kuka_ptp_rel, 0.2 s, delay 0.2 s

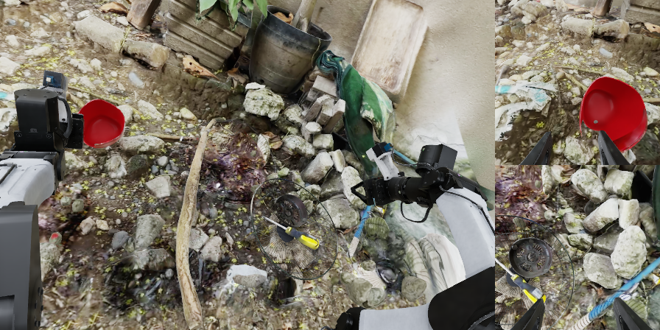R joints -32 78 74 -52 -17 -39, 319 -440 234, 60 -2 -80, 15 -98 14, 70. L joints -1 109 73 12 5 3, 562 280 197, 91 -10 -39, -11 -99 -1, 46. Camera 2 198 725, 56 -44 -70, -27 -90 34

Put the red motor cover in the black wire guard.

R: PTP_REL {A1 -2.52, A2 2.62, A3 3.94, A4 -2.98, A5 -1.00, A6 -1.92}
R: GRIP(70.5)
L: PTP_REL {A1 -0.10, A2 -0.48, A3 0.09, A4 0.94, A5 -0.81, A6 -0.42}
